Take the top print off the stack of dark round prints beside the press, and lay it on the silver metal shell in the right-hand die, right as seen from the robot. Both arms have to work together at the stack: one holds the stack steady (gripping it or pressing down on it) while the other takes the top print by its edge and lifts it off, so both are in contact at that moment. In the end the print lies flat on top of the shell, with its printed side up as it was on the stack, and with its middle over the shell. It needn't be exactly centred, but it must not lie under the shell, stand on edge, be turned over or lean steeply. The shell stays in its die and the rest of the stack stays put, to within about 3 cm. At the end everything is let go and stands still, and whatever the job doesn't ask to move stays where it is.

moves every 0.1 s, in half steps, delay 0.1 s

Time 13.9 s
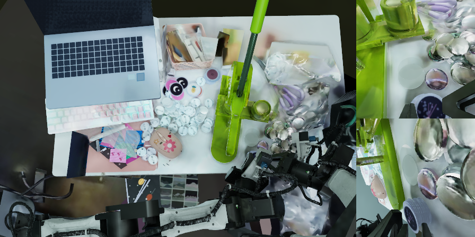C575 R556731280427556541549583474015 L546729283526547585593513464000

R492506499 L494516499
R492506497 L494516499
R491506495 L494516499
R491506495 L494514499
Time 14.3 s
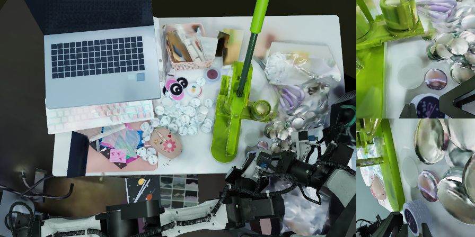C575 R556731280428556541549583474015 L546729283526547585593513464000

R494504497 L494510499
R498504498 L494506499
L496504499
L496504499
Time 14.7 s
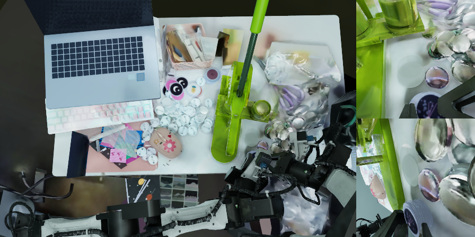C575 R555732280427556540549583474015 L546730283526547585593513464000

L494504499
L494504499
L496504499
L496504499
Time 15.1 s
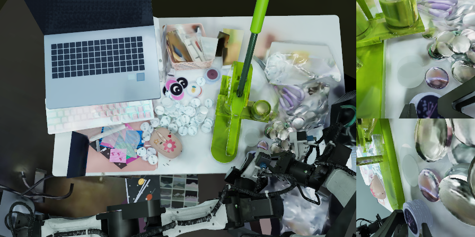C575 R555732280427556540549583474015 L546730283526546585593513465000

L496504499
L496504499
L496504499
L496504499
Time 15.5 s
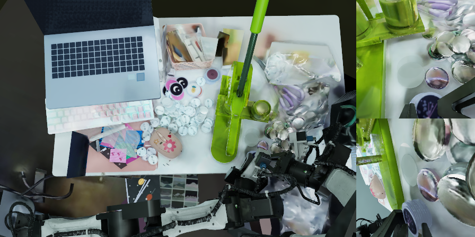C575 R555732280427556540549583473015 L546730283526546585593513465000

L496502499
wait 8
R498494500
R498488500
R496484501
R494480501
R490478503
R488478504
R486482504
R486486504
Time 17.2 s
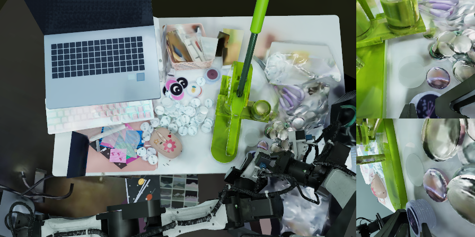C575 R554731280427556540550583475015 L545730283525546585593513465000

R489488506
R493490505 L504502497
R494490503 L506502497
R496490503 L508502497
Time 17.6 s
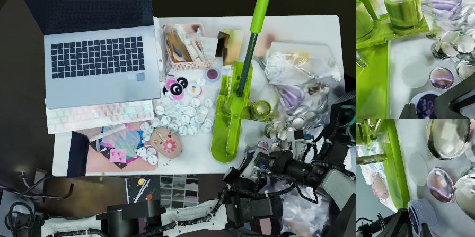C575 R553730280427556539549583473015 L545730284524545586593515466000

R496490503 L506502497
R496490503 L506502497
R496492503 L508502497
R498494502 L508502497
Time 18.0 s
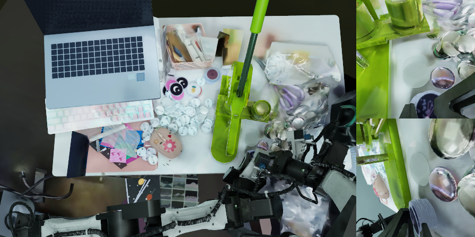C575 R552729280427556540549583473015 L544730284523545586593516467000

R500498502 L510502497495504497500
L510502497495504497500
L510502497495504497500
L510502497495504497500
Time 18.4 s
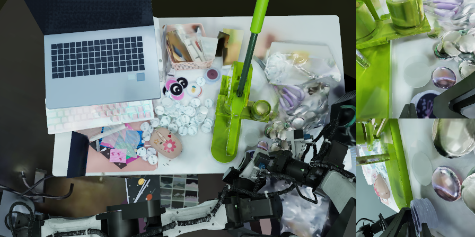C575 R552729281427556540549583473015 L544730284523545586593516467000

R502498502 L510502497495504497500
R504498501 L510502497495504497500
R506498499 L510502497495504497500
R506496499 L512502496495504497500
R506496499 L510502497495504497500
R506496499 L512500496495504497500
R506498499 L512500496495504497500
R506498499 L512502496495504497500
R504498499 L510502497495504497500
R504498499 L510502497495504497500
R504498501 L512502496495504497500
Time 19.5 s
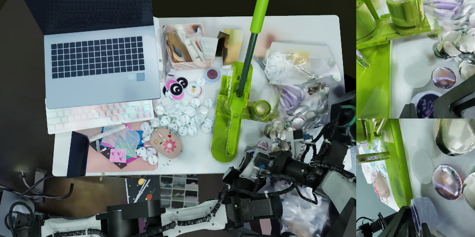C575 R552729280427556539549583474015 L544730284523545586593516467000

R505498503 L512502496495504497500
R505498505 L512502496495504497500
R503498506 L510502497495504497500
R503498504 L510502497495504497500
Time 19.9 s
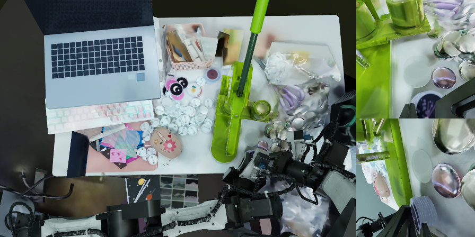C575 R552729280427556539549583474015 L544730284523545586593516467000

L510502497495504497500
L510502497495504497500
L512502496495504497500
L514502496495504497500
R500498502 L516502496495504497500
L518500496495504497500
L520500495495504497500
L520500495495504497500
